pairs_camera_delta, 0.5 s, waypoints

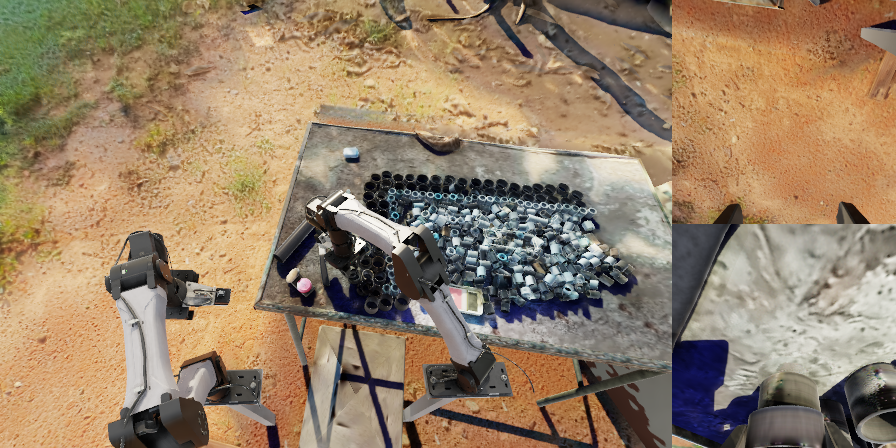R 41 128 1009, 19 68 71, 69 -61 40, 39. L -335 176 822, 2 35 94, -2 94 -35, 52. Camera 955, 0 -55 -83

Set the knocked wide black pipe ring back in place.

R: position x=+8 y=+6 z=-7 rotation rx=-2.0 ry=+1.5 rz=-1.0 grip=-3 | L: position x=+0 y=+0 z=+0 rotation rx=-0.1 ry=-0.3 rz=+0.1 grip=+1
